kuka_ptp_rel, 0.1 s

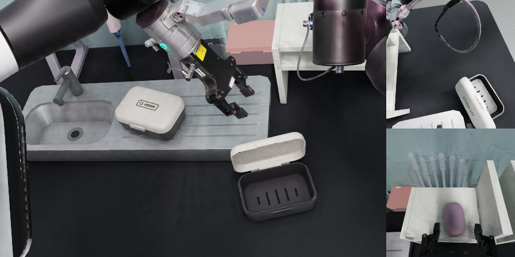R joints 64 43 -64 -93 101 31 -56, 625 -202 219, 79 -2 -61, -2 -100 0, 57. L joints -88 14 95 -55 -38 25 -64, 505 -45 157, -6 -50 -86, -99 12 0, 41. Camera -5 -189 760, 57 28 -77, 18 -96 -22

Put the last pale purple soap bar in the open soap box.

R: PTP_REL {A1 0.09, A2 -2.38, A3 -0.61, A4 3.91, A5 -1.22, A6 -1.02, A7 0.45}
R: GRIP(57.6)
L: GRIP(40.0)
